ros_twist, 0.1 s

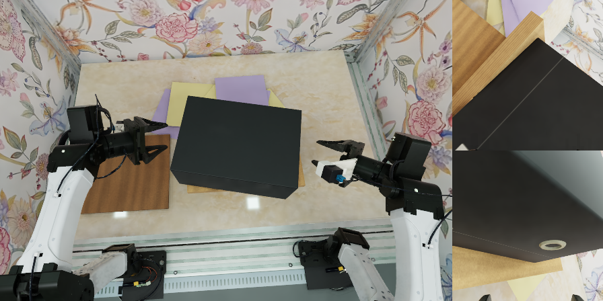R 241 -231 241, 57 69 -45, 72 -16 68, 52. L 316 174 232, 36 -80 -48, 65 -15 74, 59. Camera 18 22 857, 37 -2 -93, -6 -100 0

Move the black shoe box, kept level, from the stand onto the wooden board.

right_twist: {linear: {x: -0.001, y: 0.003, z: 0.000}, angular: {x: -0.02, y: 0.02, z: 0.04}}
right_gripper: {position: 0.050}
left_twist: {linear: {x: 0.000, y: 0.002, z: 0.003}, angular: {x: 0.00, y: 0.00, z: 0.00}}
left_gripper: {position: 0.058}
